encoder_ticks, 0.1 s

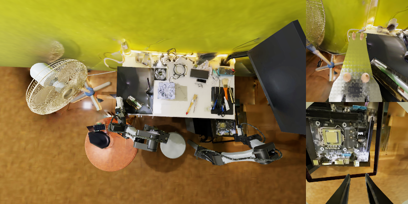R joints -51 143 62 -5 -7 -75, 236 -475 429, 14 3 -99, 41 -91 3, 36. L joints 99 91 27 17 58 41, 96 538 695, 79 48 -38, 53 -85 1, 33. Camera 124 300 1834, 8 3 -100, 37 -93 1
1470,3678,2757,1988,1965,1197,36,3169,3084,2358,2246,2714,2517,33

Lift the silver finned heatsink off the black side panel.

1468,3700,2749,1988,1983,1196,36,3170,3090,2360,2247,2762,2520,0
